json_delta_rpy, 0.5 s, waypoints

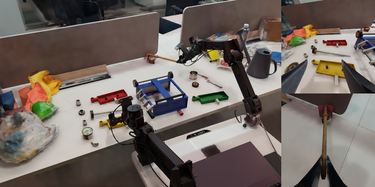R 620 -222 70, 60 39 -70, 55 -84 0, 12. L 239 338 120, 96 13 -24, 12 -99 -6, 88. Camera -663 619 930, 73 -32 -60, -40 -92 0

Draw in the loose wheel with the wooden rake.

{"right": {"position": {"x": -54.2, "y": -32.4, "z": -4.8}, "rotation": {"roll": 0.3, "pitch": 0.3, "yaw": 0.4}, "grip": 0.00}, "left": {"position": {"x": 0.0, "y": 0.0, "z": 0.2}}}
